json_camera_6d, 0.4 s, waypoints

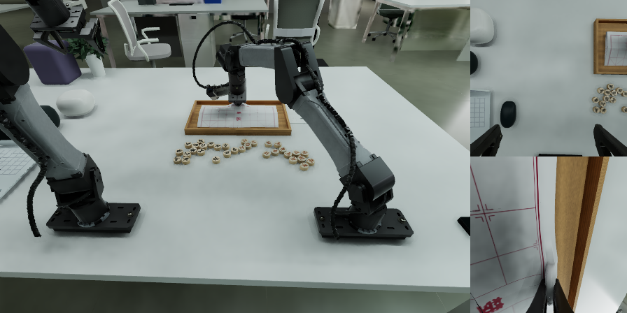R 11 -213 933, 4 37 93, 2 -93 37, 8. L -382 -268 585, 2 37 93, 100 0 -2, 93. Camera 480, -2 -77 -64
{"right": {"position": [0.011, -0.213, 0.933], "rotation": [-0.999, -0.003, 0.042, 0.018, -0.927, 0.374], "gripper": 0.008}, "left": {"position": [-0.382, -0.268, 0.585], "rotation": [0.006, -0.929, 0.370, 1.000, -0.001, -0.019], "gripper": 0.093}}

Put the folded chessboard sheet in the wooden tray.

{"right": {"position": [0.013, -0.210, 0.939], "rotation": [-0.999, 0.003, 0.051, 0.016, -0.930, 0.368], "gripper": 0.000}, "left": {"position": [-0.382, -0.268, 0.585], "rotation": [0.006, -0.929, 0.370, 1.000, -0.001, -0.019], "gripper": 0.093}}
